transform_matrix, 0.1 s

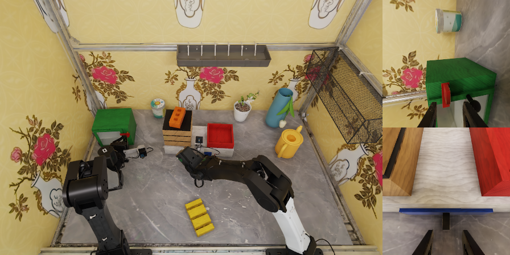R 407 29 41, 74 -5 -67, -7 -100 0, 35. L 460 365 107, 98 -5 -21, -21 2 -98, 31. Camera -130 61 894, 65 0 -76, 0 -100 0
right matrix: 0.667 -0.068 0.742 0.407 -0.046 -0.998 -0.051 0.029 0.743 0.000 -0.669 0.041; gripper: 0.035
left matrix: -0.053 -0.213 0.976 0.460 -0.999 0.019 -0.051 0.365 -0.007 -0.977 -0.214 0.107; gripper: 0.031

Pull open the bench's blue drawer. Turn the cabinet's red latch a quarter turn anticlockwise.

right matrix: 0.672 -0.062 0.738 0.425 -0.052 -0.998 -0.037 0.032 0.739 -0.014 -0.674 0.027; gripper: 0.034
left matrix: -0.047 -0.219 0.975 0.481 -0.999 0.024 -0.042 0.366 -0.015 -0.975 -0.220 0.105; gripper: 0.030
